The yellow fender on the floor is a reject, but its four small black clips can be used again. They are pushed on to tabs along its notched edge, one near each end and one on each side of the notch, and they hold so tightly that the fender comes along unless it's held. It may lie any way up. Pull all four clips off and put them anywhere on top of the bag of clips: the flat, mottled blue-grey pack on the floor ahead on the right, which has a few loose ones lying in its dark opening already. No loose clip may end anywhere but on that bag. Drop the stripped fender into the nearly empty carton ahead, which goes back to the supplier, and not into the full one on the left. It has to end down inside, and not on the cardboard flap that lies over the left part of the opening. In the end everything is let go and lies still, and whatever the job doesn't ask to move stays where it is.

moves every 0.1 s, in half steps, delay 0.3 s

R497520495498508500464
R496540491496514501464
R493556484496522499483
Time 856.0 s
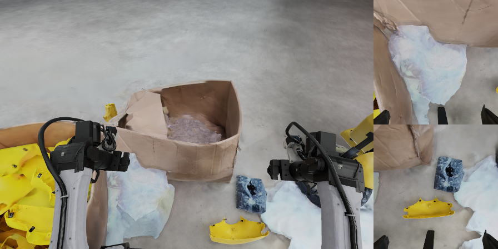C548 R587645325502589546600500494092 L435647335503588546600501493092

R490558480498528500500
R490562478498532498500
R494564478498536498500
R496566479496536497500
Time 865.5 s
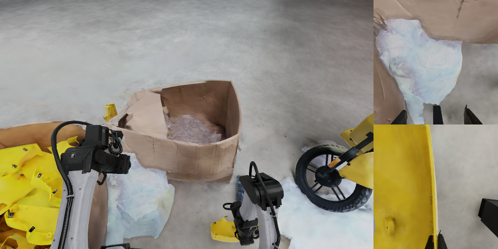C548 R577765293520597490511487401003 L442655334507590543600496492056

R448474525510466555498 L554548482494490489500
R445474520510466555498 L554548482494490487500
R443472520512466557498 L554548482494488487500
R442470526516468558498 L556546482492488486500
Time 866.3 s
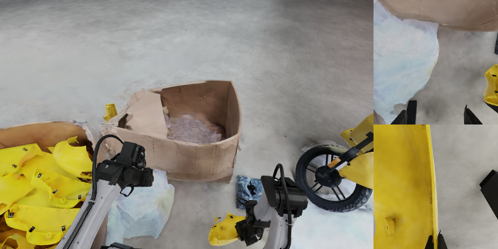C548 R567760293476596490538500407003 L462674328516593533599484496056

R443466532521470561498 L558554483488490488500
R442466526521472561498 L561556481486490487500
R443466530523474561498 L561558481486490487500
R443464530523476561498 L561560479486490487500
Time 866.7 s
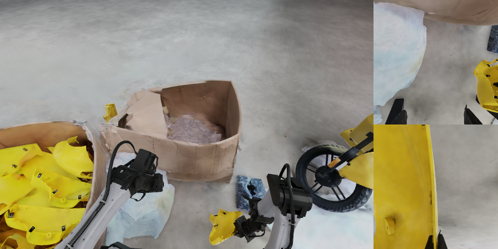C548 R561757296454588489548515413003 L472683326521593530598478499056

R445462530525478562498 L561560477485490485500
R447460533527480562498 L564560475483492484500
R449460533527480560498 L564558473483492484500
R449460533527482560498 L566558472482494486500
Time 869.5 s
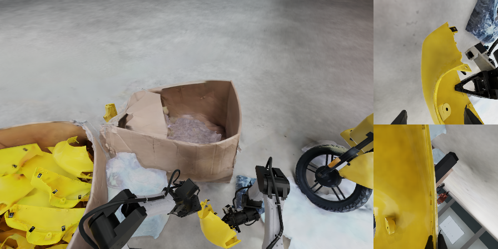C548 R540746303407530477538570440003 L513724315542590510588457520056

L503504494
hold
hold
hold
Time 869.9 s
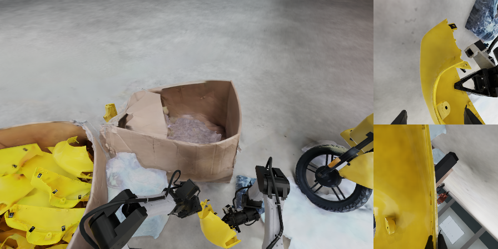C548 R540746303407530477538570440003 L513725314543590508588456520056

hold
L510514500500500500495
L518526501500500500495
L513526498500500502494
L512522502500498502494
L513518507502498500494
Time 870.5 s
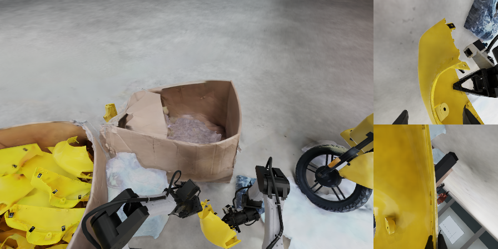C548 R540746303408530477538570440003 L515727314544589508587455519051

L513520507502498500494
L511516508502498500494
L508508510502498500494
L508508510502498500494
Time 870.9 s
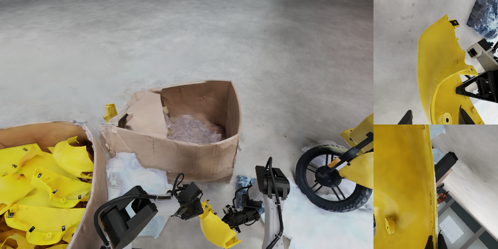C548 R540746303408531477538570440003 L517731313544590507587456520044

L512508512
L514508513
L512506512
L512500514
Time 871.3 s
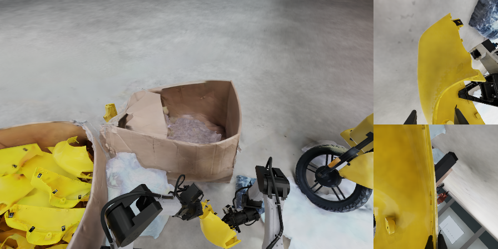C548 R540746303408530477538570440003 L518734313544590506588456520035

L512494514
L512492514
L512492514
L511492516
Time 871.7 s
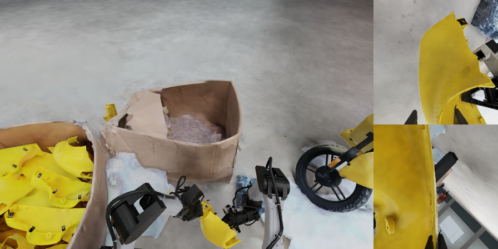C548 R540746303408530477538570440003 L518736313543590505588457520035

L509492516
L512490514
L510490512
L506494509
L501496506
L501498504
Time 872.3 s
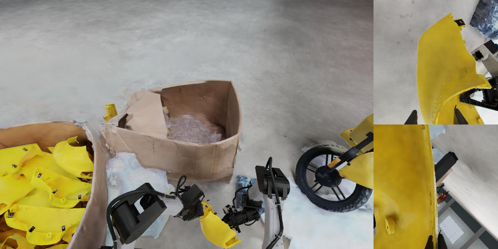C548 R540746303408530477538570440003 L519735314544590506587456520035

hold
hold
hold
hold
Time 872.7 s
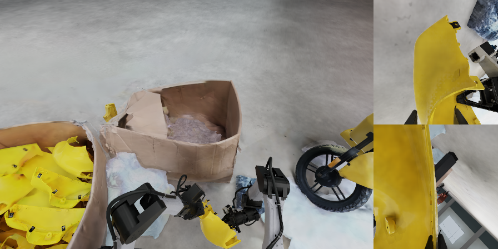C548 R540746303408531477538570440003 L519735314544589507587455520035

L500500500500500500490
L500500500500500500490
L500500500500500500481
L500500500500500500483
L500500500500500500487
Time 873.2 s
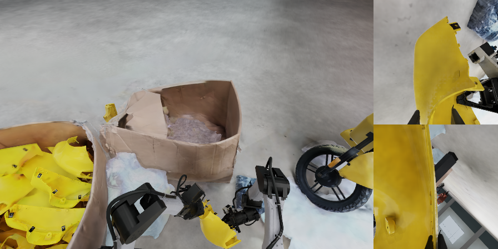C548 R540746303408530477538570440003 L519735314544589507587455520025

L500500500500498500488
L500500500498498500493
L500500500498496500493
R504498501500500500524 L500500500498496500493
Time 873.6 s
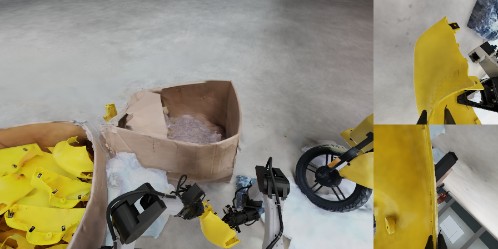C548 R540746303408530477538570439003 L519735314544590507588455518015

R506498501500500500524
R528492505502500500515
R548488513
R570486517509500498500 L502502500
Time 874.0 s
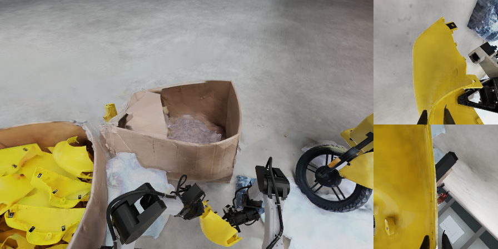C548 R540746303408530477538569439018 L519735315544590508587456520015

R580488517513498496500 L502504500502506500490
R579474503516498499500 L508524510506510503490
R575462492520498500500 L515540519511514504490
R559464487521498498500 L515540519511514504490
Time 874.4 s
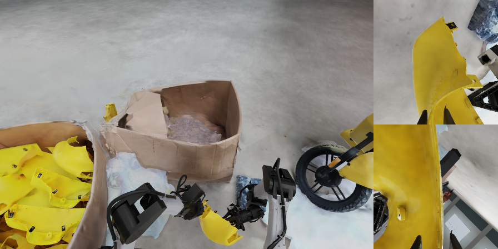C548 R548741306406528479535567435025 L519736314543590508587456522014

R556456486525498499500 L513538519514512503490
R549448479520498502500 L519534520516508499490
R546450474518498503500 L519532520516506499490
R539458477520498502500 L512530512514506501490
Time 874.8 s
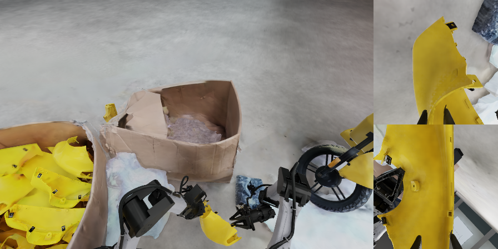C548 R557735305405526483531570436025 L521743317542590509589457517014

R526474482516496499500 L506516509510504502490
R516476481514496501500 L505510507508504501490
R508474479512496502500 L507506507506504501490
R508472477512498502500 L509506508506504501490
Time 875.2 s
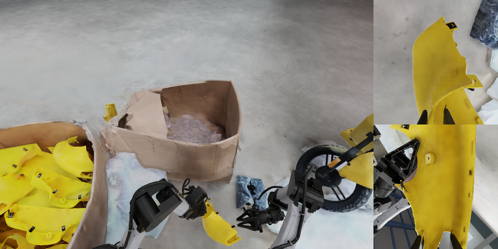C548 R563729302404523486527574439025 L523748319543589514588455513014

R510474481514498501500 L509504508506504501490
R509476483512498500500 L509504506506502499490
R509478483512498502500 L509504508506502499490
R507478483510498502500 L507506505
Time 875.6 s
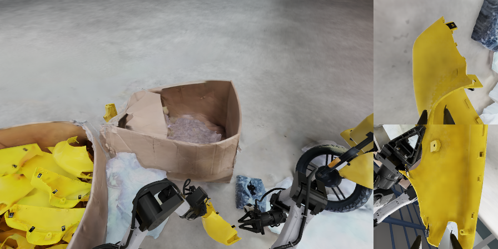C548 R563726300403520487524576440025 L524749320542589515589456513014

R507480483510498500500 L505504505
R507484487510498500500 L506502503
R508488491509498498500 L506498503
R509490494507498497500 L504498503
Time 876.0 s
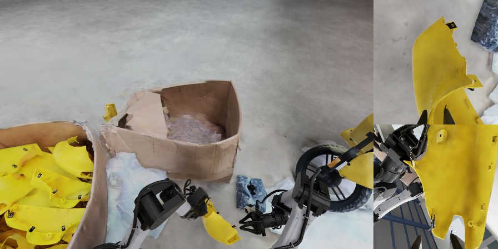C548 R563724298402518488522578441025 L524750321542589517589455513014

R508490491507498497500 L504498503
R507490493507498497500 L504498503
R507490493507498497500 L504500503
R507494495505498497500
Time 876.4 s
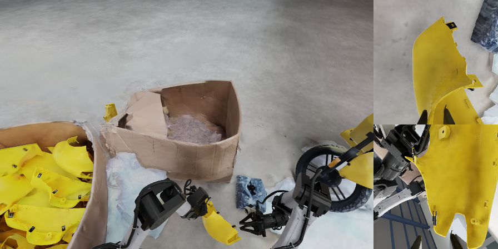C548 R563723298402518488521579442025 L524750321542589517589455512014

R505496495
R501498496
hold
hold
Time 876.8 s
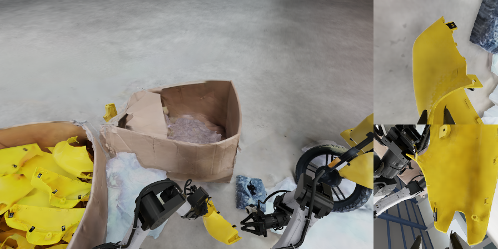C548 R564722297403519488523580444025 L525750322543589517589455511014

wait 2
R495504505
R492508509
R484512511
R477516512
R475514512
R476510508496504501500
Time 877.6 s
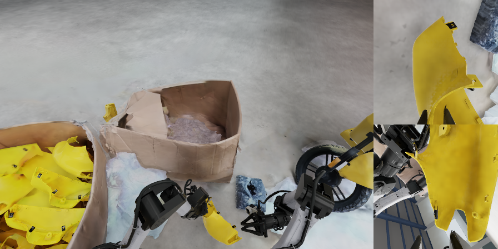C548 R564723297403520488523580445025 L525750322543589517589455511014

R475510505495504503500
R475510503493504503500
R475510503493504503500
R475508503493504503500
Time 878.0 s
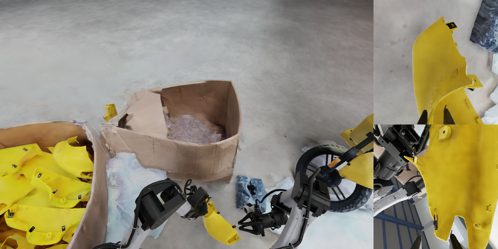C548 R561724298403520487524581447025 L525750322543589517589455511014

R481508505494504501500
R485506503496504501500
R491506504496504501500
R493506505
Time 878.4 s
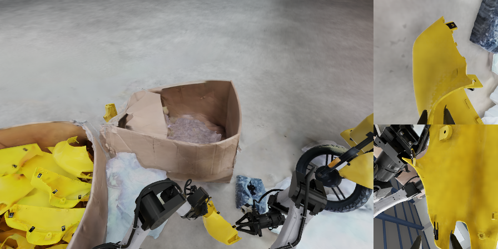C548 R558724298403520487524581446025 L525750322543589517589455511014

R493506505
R493506505
R493504505
R496504501
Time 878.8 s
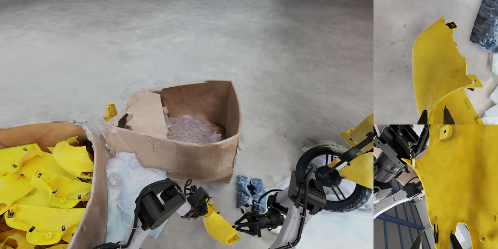C548 R558724298403520488524581446025 L525750322543589517589455511014

R498504500
R498504500
hold
hold
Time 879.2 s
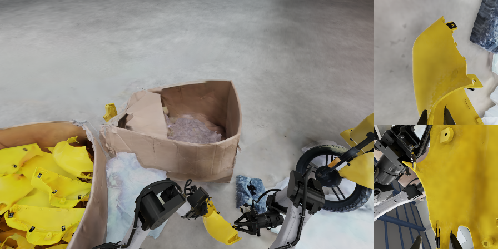C548 R557725298403520488523580445025 L525750322543589517589455511014

hold
hold
hold
R500500500500500500490
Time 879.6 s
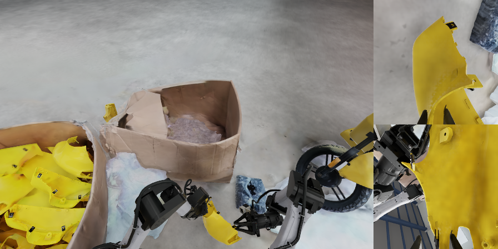C548 R557725298403519488523580444025 L525750322543589517589455511014

R500500500500500500490
R500500500500500500485
R500500500500500500487
R500500500500500500492
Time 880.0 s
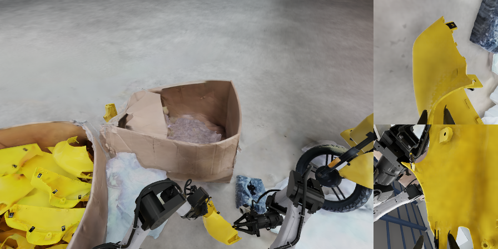C548 R557725298403519488523580444016 L525750322543589517589455511014

hold
hold
R507500503
R513500507
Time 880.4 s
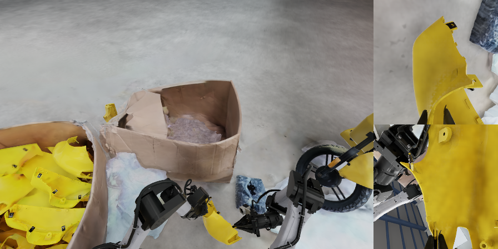C548 R557725298403520488523580444004 L525750322543589518589455511014

R526500511
R536500515
R552508524504500489497 L499500496
R565514531504500478497 L495502495
R565522533500498469497 L495502495
R566528539496498465497 L495502495
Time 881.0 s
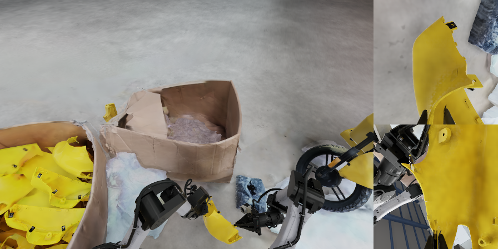C548 R561726301403520489523579444004 L526750322543588518588454511014

R564534547497498461497 L494502497
R565536553496500458497 L494502497
R563536553496500458497 L494502497
R561536554495502460497 L494502497
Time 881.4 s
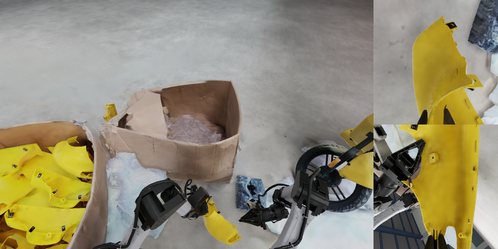C548 R569731308407534489534575444004 L526750322543588518588455511014

R561536556495502460497 L494502497
R557538555493502460497 L494502497
R553542555493500462497
R549544552491502462497
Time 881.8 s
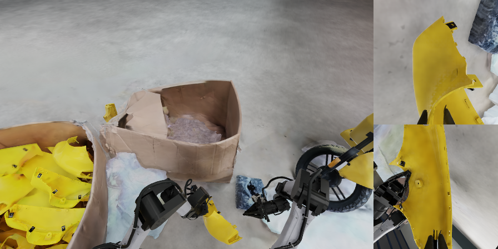C548 R577738316413549490545569443004 L525750322543588518589455511014

R550550550491502464497
R548552546489504463497
R550554546489504463497
R550554548489504463497
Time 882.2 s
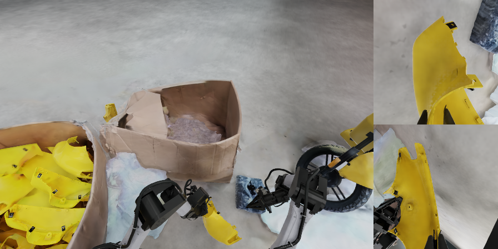C548 R585744326425565491558559443004 L525750322543589518589455511014

R552554548491504462497
R552554548491504460497
R554554549491506460497
R554556551493506460497
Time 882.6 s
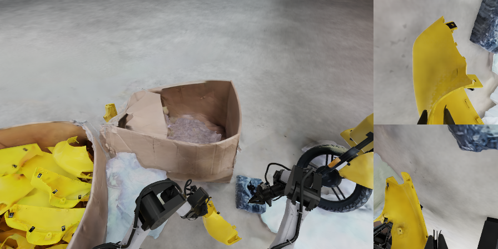C548 R592754336439578490567545441004 L525750321543589518589455511014

R554556549494506458497
R554556547494506458497
R541538530494504468497
R540536526494504468497
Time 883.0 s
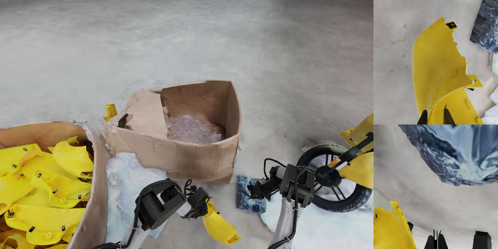C548 R598763345454588490573532439004 L525750321543589518589455511014

R540536526496504469497
R539536530498504469497
R531528520497504475497
R528524513496504477497
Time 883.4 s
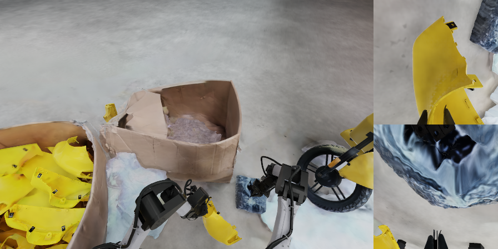C548 R602769350467594489576520438004 L525750321543589518589455511014

R528522513498504479497
R524522513498504479497
R522520512497502481497
R522518512497502481497
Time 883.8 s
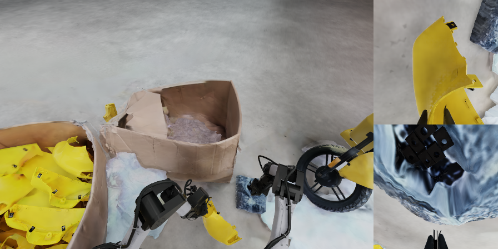C548 R604774352474596488577513437004 L525750321543589518589455511014

R522518512499502482497
R524518513499502482497
R521512510499502486497
R519508508500502488497
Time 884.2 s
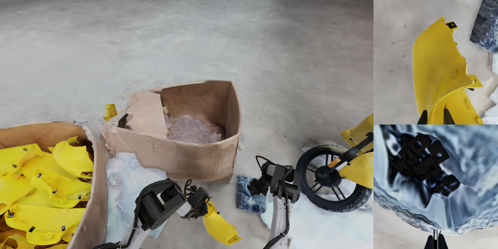C548 R605777354480597487577508437004 L525750321543589518589455511014

R517502507500502490497
R517500507500502492497
R515500505500500492497
R515500505501500492497
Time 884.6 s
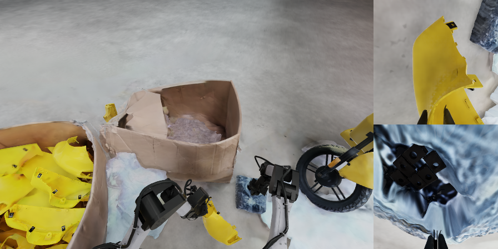C548 R606778354483598487577505436004 L525750321543589518589455511014

R510500502499500494497
R506500501
R506500501
hold
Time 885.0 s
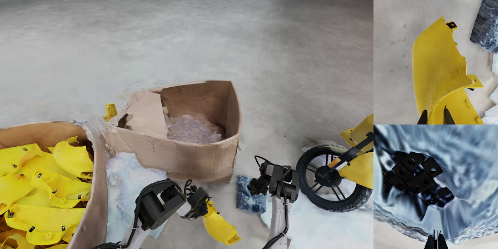C548 R607778355485598487577503436004 L525750321543589518589455511014

hold
hold
hold
R498494500500500500523
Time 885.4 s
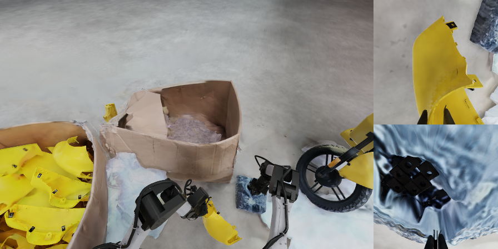C548 R608778355487598487577502436004 L525750321543589518589455511014

R498488500500500500523
R498482498499502504515 L520500500500500490490
R496476497499502508500 L539500499496500479490
R493466495498504512500 L562502497492502468490
R494458497499506514500 L570514485485504463490
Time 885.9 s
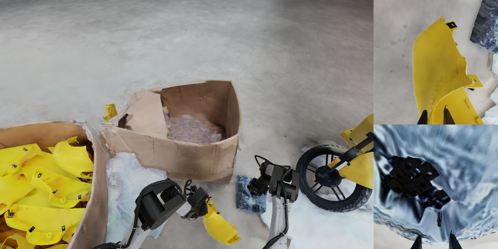C548 R608778355487598487577502436025 L525750322543588518588455511014

R494452499501508518500 L577524480479506459490
R496444501503510519500 L586520477478506457490
R499440506505510519500 L594516479476508455490
R501434506505510519500 L598516478476508455490
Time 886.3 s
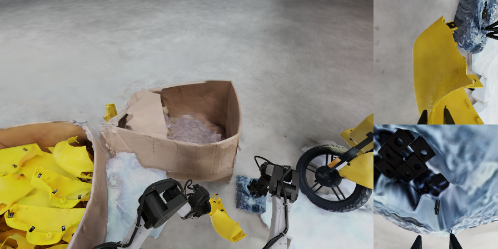C548 R604777350481596480576502436025 L535749323560578518578438511014

R500428508505510519500 L594524477473510458490
R502426513506510520500 L589530472473510460490
R501426514508510522500 L585534471473510460490
R502430513508508522500 L579534470473508462490
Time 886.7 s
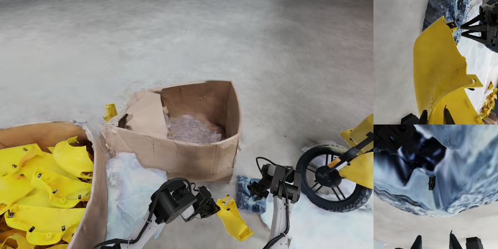C548 R602774345471592475573504432025 L547750323576564513563423514014

R505440517511506516500 L556530472476508475490
R501442514511506518500 L546530474479506480490
R498440510508506520500 L546524480484506479490
R498442510508508520500 L546524482486506479490
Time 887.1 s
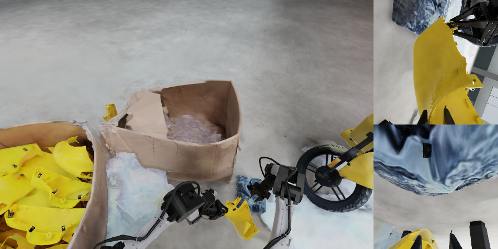C548 R600768342460587471569508428025 L561754321588547506545413521014

R503448517512506514500 L532526480486506487490
R501456516512506514500 L520520481489506492490
R497460514512506514500 L513512486493506493490
R498464512510506514500 L512508488497504493490
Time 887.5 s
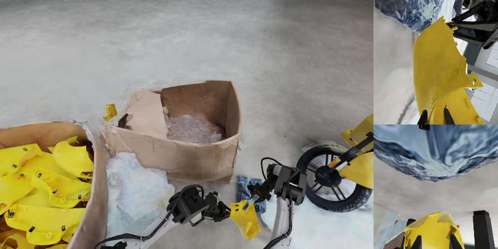C548 R598765339452582469566512426025 L566757320592539503537411526014

R497468507508506514500 L510510488499504496490
R495470503508506514500 L508512489498504498490
R494474501506506513500 L508512489
R494476499504504513500 L506510491
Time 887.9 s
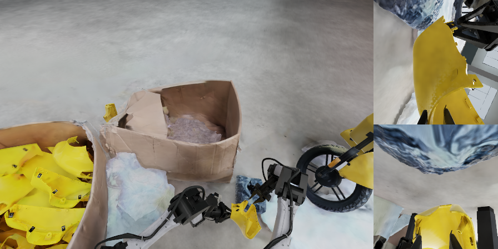C548 R597763339447579470564515425025 L567757319593537502535411528014

R496478499504504511500 L503506493
R500482502507504507500 L503500496
R502484502507504507500
R502484502505504507500
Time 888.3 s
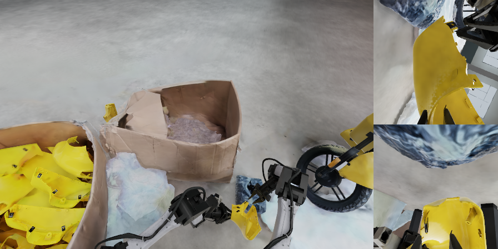C548 R596762338444577470563517424025 L568758318593537501535411528014

R502484502505504505500
R502484500505502505500
R500486500
R503486507
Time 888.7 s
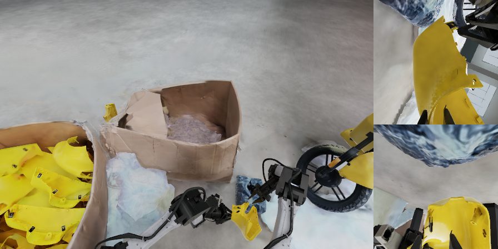C548 R596762338442576472562519424025 L568758318593536500535410528014

R502486509
R503488507
R502494502
hold
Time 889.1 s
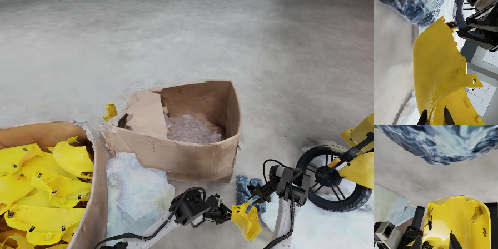C548 R595761338440576473561521424025 L568758318593536500535410528014

R499502496
hold
hold
hold
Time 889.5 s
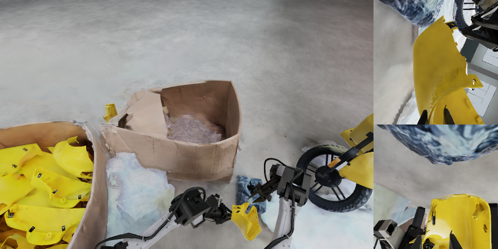C548 R596760339441576474561522424025 L568758318593536500535410528014

hold
R501502504
R504502509
R504508513
R505514519
R498522510
R491528502
R486534497
